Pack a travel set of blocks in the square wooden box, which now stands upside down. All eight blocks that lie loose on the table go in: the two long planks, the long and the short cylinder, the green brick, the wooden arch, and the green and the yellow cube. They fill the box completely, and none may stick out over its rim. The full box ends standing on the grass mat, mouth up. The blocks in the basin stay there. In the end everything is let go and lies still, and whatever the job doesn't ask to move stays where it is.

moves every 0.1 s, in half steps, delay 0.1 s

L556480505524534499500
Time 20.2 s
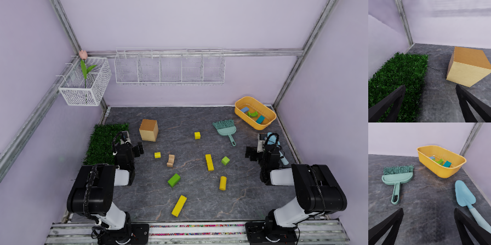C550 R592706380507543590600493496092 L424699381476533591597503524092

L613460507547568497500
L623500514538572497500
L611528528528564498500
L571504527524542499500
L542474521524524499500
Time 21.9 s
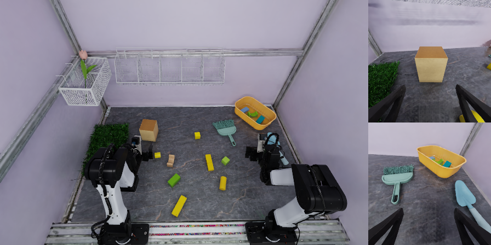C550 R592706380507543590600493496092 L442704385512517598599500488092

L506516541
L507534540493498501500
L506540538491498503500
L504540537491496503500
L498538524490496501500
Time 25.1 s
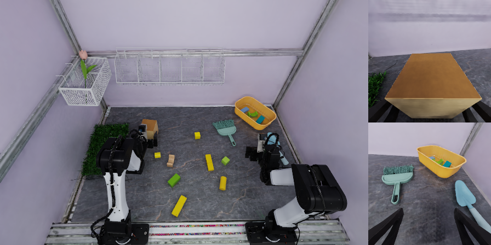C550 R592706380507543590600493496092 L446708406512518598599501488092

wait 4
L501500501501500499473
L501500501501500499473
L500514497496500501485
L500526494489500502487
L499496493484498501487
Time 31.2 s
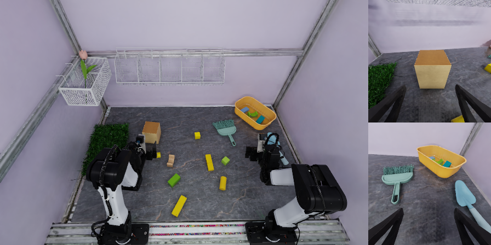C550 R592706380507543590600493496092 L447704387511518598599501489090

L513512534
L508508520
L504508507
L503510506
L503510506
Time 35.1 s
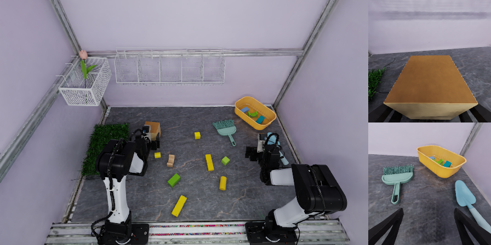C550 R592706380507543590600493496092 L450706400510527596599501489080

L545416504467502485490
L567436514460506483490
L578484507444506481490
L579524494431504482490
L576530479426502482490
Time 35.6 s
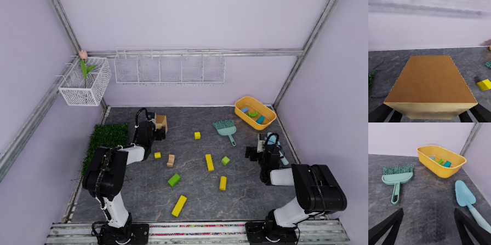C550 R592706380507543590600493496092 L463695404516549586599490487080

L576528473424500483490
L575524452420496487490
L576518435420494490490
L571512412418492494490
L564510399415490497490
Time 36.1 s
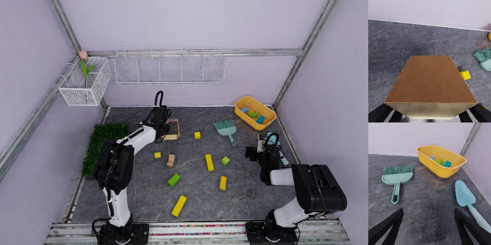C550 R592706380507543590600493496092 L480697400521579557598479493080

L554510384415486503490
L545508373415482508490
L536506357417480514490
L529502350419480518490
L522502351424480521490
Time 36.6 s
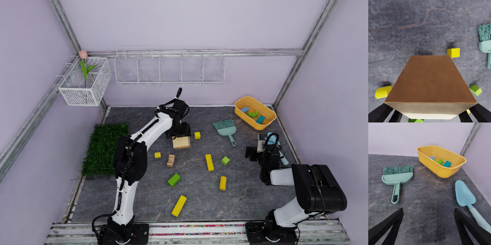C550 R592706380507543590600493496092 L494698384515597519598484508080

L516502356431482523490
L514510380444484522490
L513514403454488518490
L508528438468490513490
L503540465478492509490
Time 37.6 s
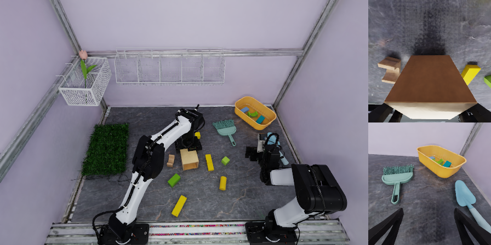C550 R592706380507543590600493496092 L502709366503599488599499517080

L488510478490496504490
L488506478490496504490
L487506477490496504490
L485506478488496505490
L485506478488496505490
L485504478490496504490
L487506480490496504490
L489506480490496504490
L488504481490496504490
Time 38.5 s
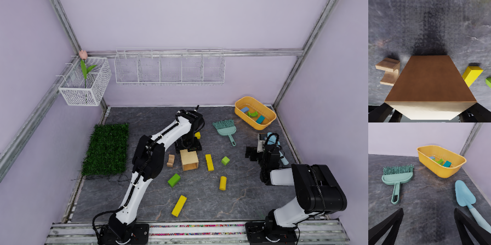C550 R592706380507543590600493496092 L502710366503599488598499517080

L495504488491496505490
L501502499491496505490
L501502499490498504514
L501500499493498504512
L497498494496500501510
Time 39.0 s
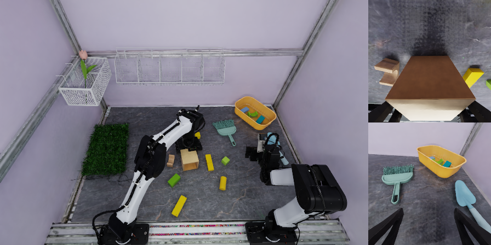C550 R592706380507543590600493496092 L502711367502599485598501518090

L496492493
L496490493
L496490493
L497490494
L497492497
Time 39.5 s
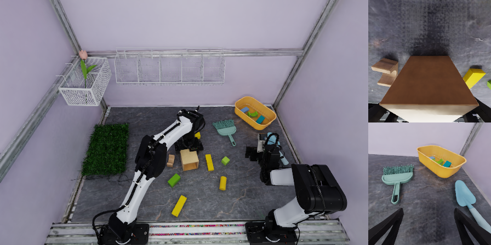C550 R592706380507543590600493496092 L502711366501599484598502518090

L499492499
L500494500
L501494501
L501494501
L501496501
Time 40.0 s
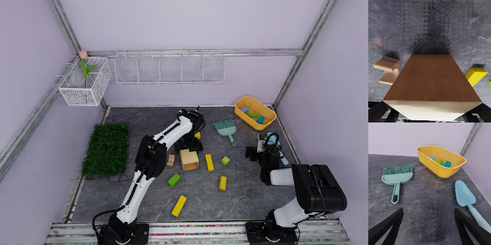C550 R592706380507543590600493496092 L502711365501599483598502518090

L501498501
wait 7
R491526487486492500500 L499498501500498500500
R480552475475486499500 L497498503
R451534447468466497463 L499474499506498500500
R425504425468450497463 L500448497511498500500
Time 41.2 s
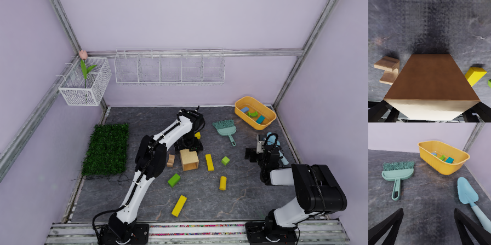C550 R590711377503551586600493501075 L502711365501599483598502518090

R407480406469438499480 L500434492514498500500
R395478399468430497500 L499426487517498503500
R389496396462428497500 L503424497524502502500
R390498400461428496500 L507428507531504501500
R397488421469434496500 L486430500538514500500
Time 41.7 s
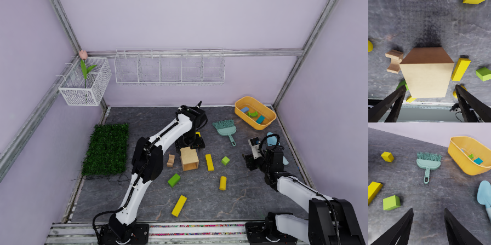C550 R574703363473562574592494538056 L504698364503600494599498517090

R402484439477440496500 L466426490545520499500
R421514451476454498500 L433444481545530499500
R441538457476464498500 L420460487548536499500
R466538469480478499500 L410482491550542497464
R479520481489486500500 L405494495551546499464
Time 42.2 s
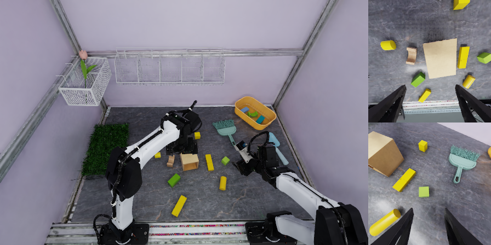C550 R560706355457572555578499562056 L490689354505599514600495499075

R486500491496492501500 L394496495554548499480
R487494495499492501500 L390490488555548498500
R489494494499494501500 L397488489552542498500
R489494497500494503500 L408488493548538499500
R490494498 L432500503537528501500
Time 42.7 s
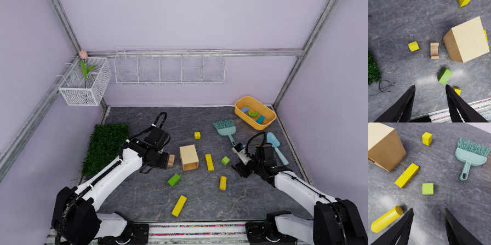C550 R559707354456573553577500564056 L465689345512592537597497476055

R493492501 L447512505524522502500
R496494501 L476512512515516502500
R499496501 L495506515511512500500
L508500517510510499500
L508498517509506497500
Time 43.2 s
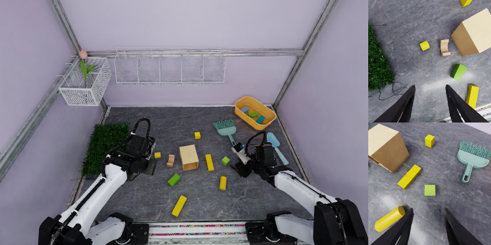C550 R558706354455572552576501565056 L457690344513589543595501469055

L507500516507504499500
L505500514506504497500
L505502512
L503502509
L501502504
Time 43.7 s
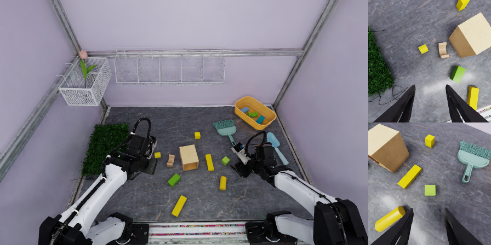C550 R558706354455572552576501565056 L458690346515588546594501467055

hold
hold
L497504500
L497504500
hold
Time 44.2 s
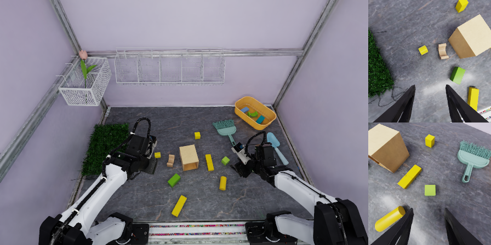C550 R558706354455572552576501565056 L458690346515587546594501467055

hold
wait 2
R491514522506502500500
R480530543511502500500
R476552547508502500500
R476564539503504500500
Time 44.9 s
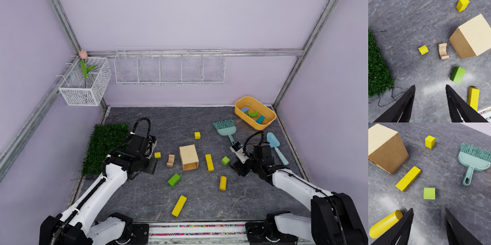C550 R556710357454571552575500566056 L458690346515588546594501467055

R484560526500504500500
R487552518500504500500
R493532510
R497518506
R501510501
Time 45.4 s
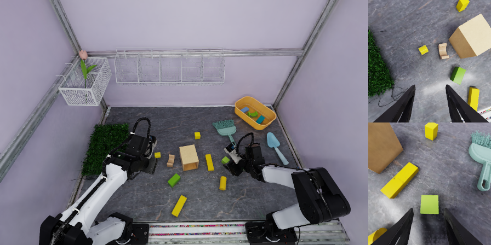C550 R553718361453572551574500567056 L458690346515588546594501467055

R503510500
R504514496
R503516494496504498500
R502516493
R502512496
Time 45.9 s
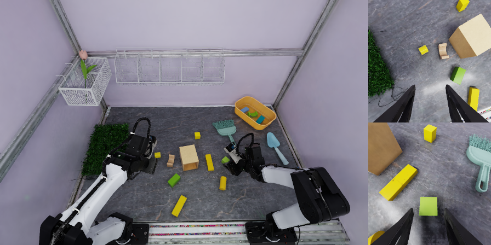C550 R553719361454572552575500566056 L458690346515588546594501467055

R503506497
hold
hold
hold
R500500500500500500463
R500500500500500500463
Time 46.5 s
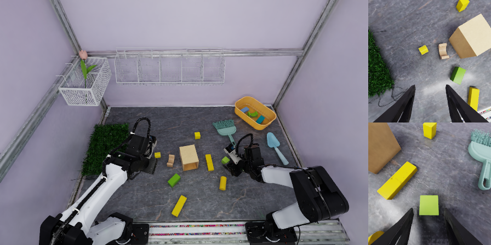C550 R553719361455572552576500565038 L458690346515588546594501467055

R508514485490504498480
R514526471480506494490
R515472486489520497490
R516418499497534497490
R482400481501542499490
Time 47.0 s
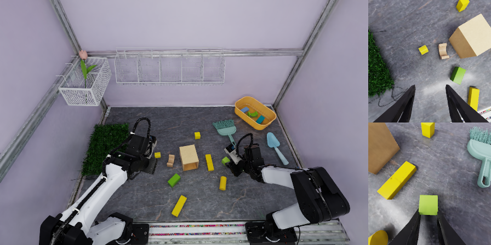C550 R554717359459575552580502560029 L458690346515588546594501467055

R444396473508544503490
R424432451504542504490
R428464444497546503490
R445484453497550500490
R449486463499552499490
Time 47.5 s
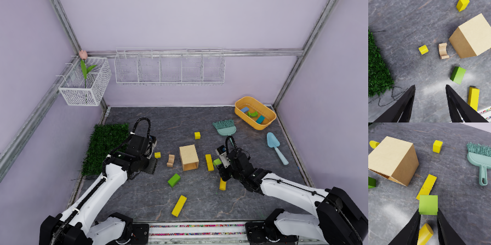C550 R535705347465572560587501549029 L458690346515588546594501467055

R453494470501550499490
R452496469501546499490
R453494473506542500490
R451488477508538503490
R455488487508534506490
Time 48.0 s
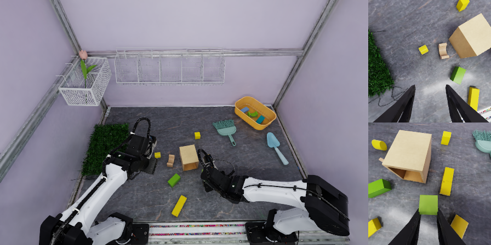C550 R521708337478574563594500533029 L458690346515588546594501467055

R458492493508530506490
R462508503507524502490
R462526506506518497490
R480524519506514495490
R492510529507512496490
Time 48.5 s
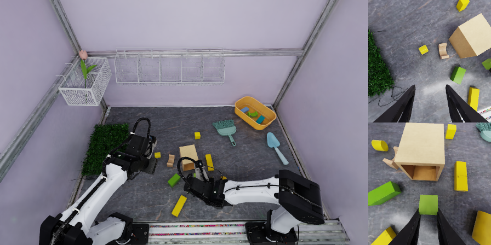C550 R513715335485575565597499524029 L458690346515588546594501467055

R496488531510510502490
R492476527510508505490
R494476522508506503490
R495478518510504502490
R497480517508504500490
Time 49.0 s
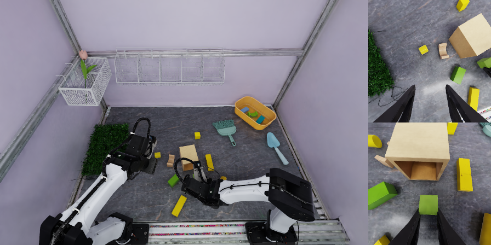C550 R512715336486574565598499522029 L458690346515588546594501467055

R498480515508504500490
R498484513506504500490
R500488508
R503496503
R506500500
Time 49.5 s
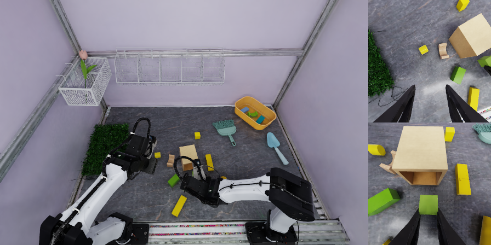C550 R511713338486572568598500520029 L458690346515588546594501467055

R504502499
R504502499
R503502497
hold
hold
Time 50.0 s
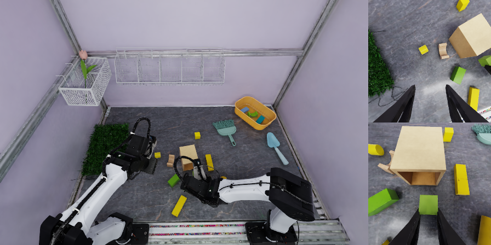C550 R512713338487572568598499520029 L458690346515588546594501467055

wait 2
R491504514501496504490
R482508528501494507490
R483514535501494507490
R485522533498494504490
R485518519497494503490
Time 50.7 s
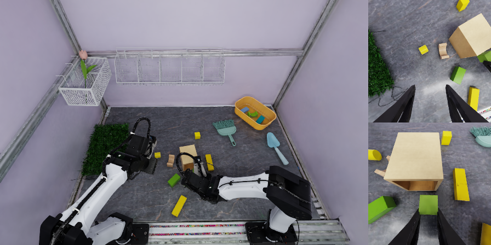C550 R512714344488571569598499518029 L458690346515588546594501467055

R483512511497492503490
R481506504497492506490
R480502502498494507490
R482502501497494506490
R482504501498494504490
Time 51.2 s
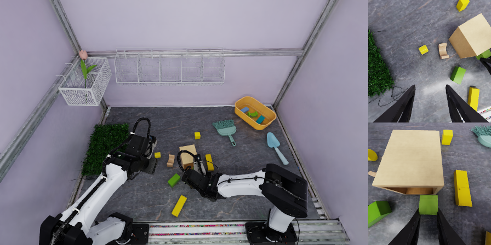C550 R512715345487571569598499519029 L458690346515588546594501467055

R483504499498494504490
R484506501498496504490
R487504498498496504490
R492502500
R494498500
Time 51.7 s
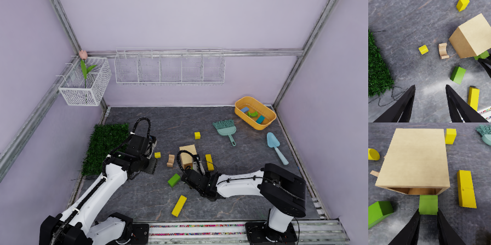C550 R510716345485571568598501521029 L458690346515588546594501467055

hold
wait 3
R498500507
R494498514500498500490
R496502523
R496504525
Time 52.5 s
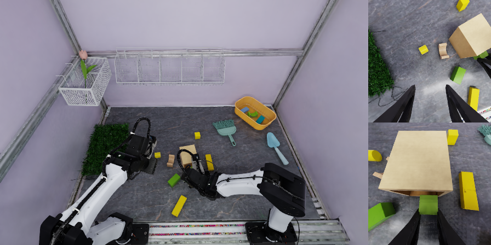C550 R510715347484571568598502522029 L458690346515588546594501467055

R502510526
R503510524499500499490
R501508516
R500504508
hold
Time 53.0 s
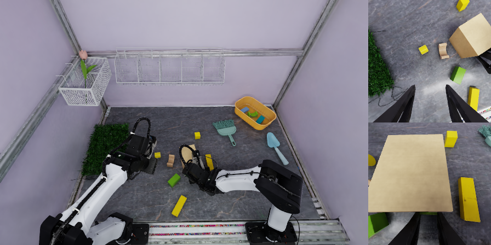C550 R510717351485572568598501521029 L458690346515588546594501467055

hold
hold
R504504499497500497518 L501500499500502500500
R510508496497502494518 L504498499500504500500
R515486484497502494513 L529504467504522499500
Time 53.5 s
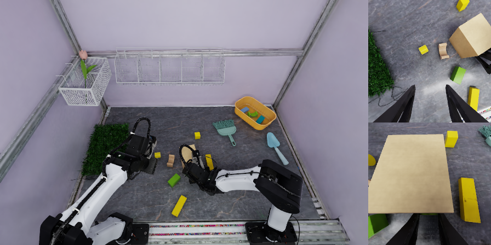C550 R510717351484572568598501521045 L458690346515588545594501467055

R519464471496500493500 L552510438509540497500
R525434460496494493510 L568520417509552497500
R524404453499488496510 L572518422509554495500
R535372479501482501505 L564520446509544495500
R551364505503478503500 L558522462509536495500
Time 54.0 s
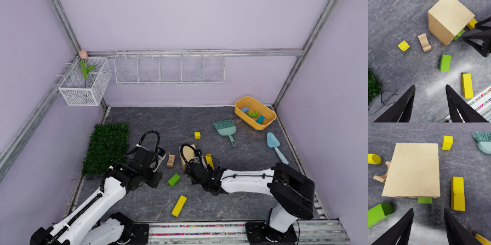C550 R513705347482572567597500526055 L469695332528587540581501441055

R585390533501478501500 L542538475503526497500
R616420551501480499500 L530552480499518501500
R626464547499480493500 L519540491499510501500
R623502533496478487500 L514520500501506499500
R603520519493476487500 L511498509506502495500
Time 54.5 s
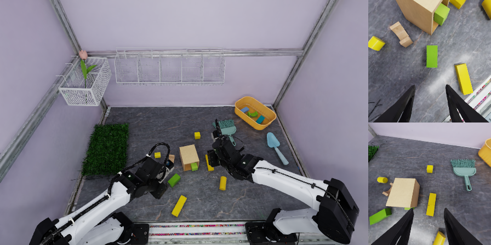C550 R536686361478568570596503528055 L473704326530589533574500432055

R584518514495476491500 L511492509506502495500
R563506509497478494500 L508494506504502496500
R551500507499482499500 L507496504
R537506504497486497500 L506496503
R528516501494490500500 L504498502
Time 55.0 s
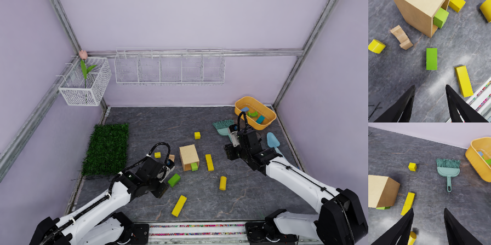C550 R553688367478571567595499532055 L474704328532588535573501432055

R513516493494490500500
R500514489494492500500
R493514487494492500500
R495514486494494500500
R495514486496496501500
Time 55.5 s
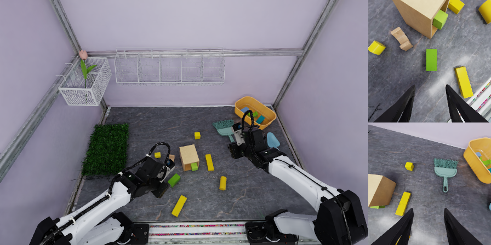C550 R555688368477571567594499534055 L474704328533588536573501432055

R496512487
R496512487
R498508489
R499504493
R499500496
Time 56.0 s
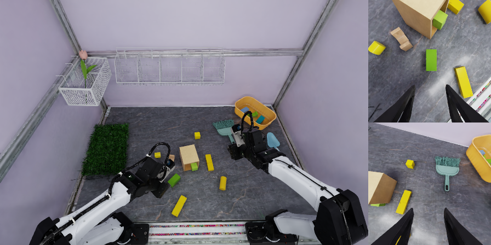C550 R555690367476572565594500535055 L474704328533588536573501432055

R497496497
R499496499
R499496499
R501496499
hold
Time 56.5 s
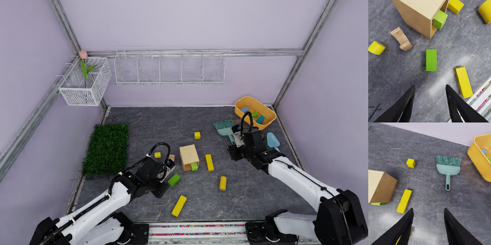C550 R555690367476572565593500536055 L474704328533588536573501432055

hold
hold
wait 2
L514512515506500497500
L527524529509498495500
L531542531507498496500
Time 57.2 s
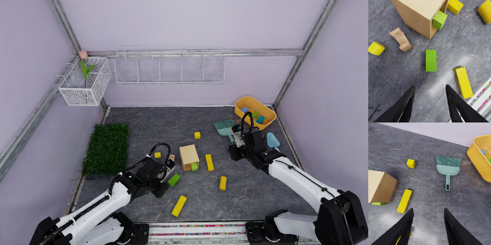C550 R555690366476572565593500536055 L475705328534587536572501431055

L529550534506498497500
L524544529504496496500
L520536530506496497500
L518530525506496497500
L511530520503496500500
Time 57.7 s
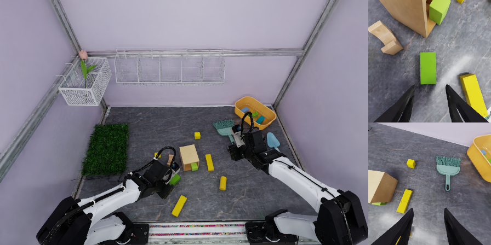C550 R555690366476572565594500535055 L479716330534588534571500430055

L505520514
L502510511
L502500511
L500500508
L498502507
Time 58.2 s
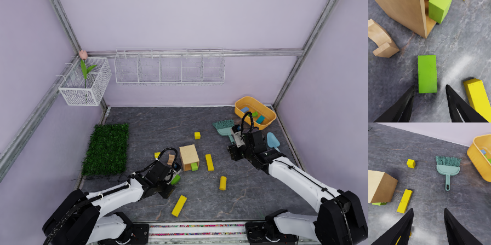C550 R555690366476572565594500535055 L480718331534588534571500430055

L498502507
L498502507
L498502504
hold
hold
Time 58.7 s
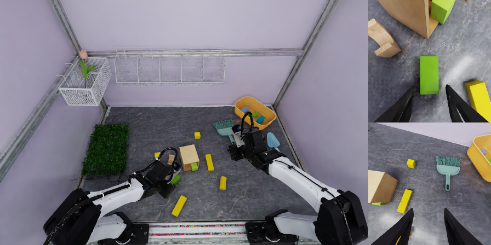C550 R555690366476572565594500535055 L480718332533588535572501431055

hold
hold
L500500500500500500462
L500500500500500500462
L486508491493494504479
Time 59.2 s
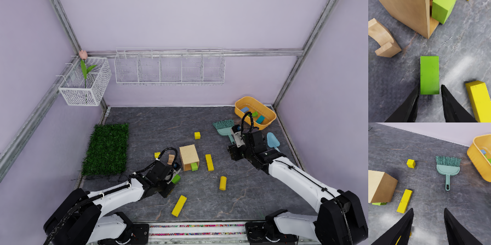C550 R555690366476572565594500535055 L480718332533588536573501431029

L472516482487488509489
L486466497494472503489
L501416513504458496489
L525422507504444499490
L547446500504436499490
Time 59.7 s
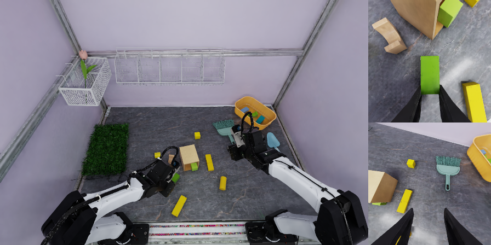C550 R555690366476572565594500535055 L482710333529586541581500442029

L550488483496430504490
L539508480493424507490
L534500487498418507490
L537490493504418504490
L545488496506420503490
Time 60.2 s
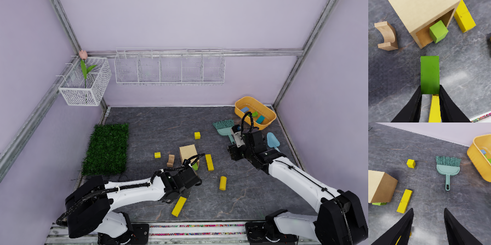C550 R555690366476572565594500535055 L498710328511589545597501474029

L550490495505424506490
L544494500505434506490
L535498503505442506490
L518510513505454509490
L512520522505464509490
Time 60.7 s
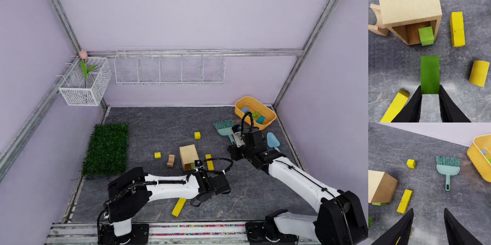C550 R555690366476572565594500535055 L514710327497588547599498510029

L491520525505476512490
L474514527504484513490
L468502522504490513490
L473496517504494513490
L477496513504496513490
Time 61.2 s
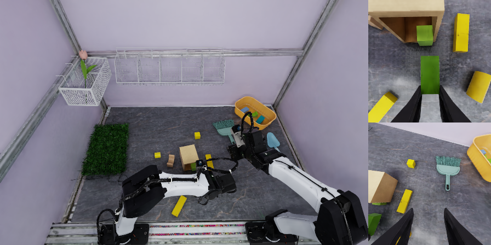C550 R555690366476572565594500535055 L516713330493588547598498520029

L478496509502496511490
L478496509502496511490
L476496509502498511490
L480498508504498510490
L484498507503498509490
